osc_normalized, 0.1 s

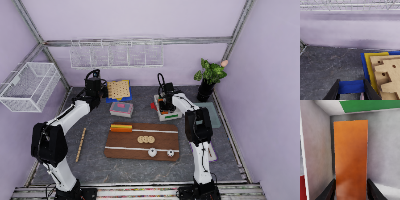R 493 -162 40, 32 19 -93, 17 -97 -14, 49. L 540 227 207, 87 10 -49, 9 -100 -4, 35. Camera -118 -63 881, 64 -1 -77, -2 -100 -1

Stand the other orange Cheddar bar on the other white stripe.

[0.001, -0.002, -0.001, -0.003, -0.001, -0.001, 0.82, 0.000, 0.000, 0.000, 0.000, 0.000, 0.000, 1.00]
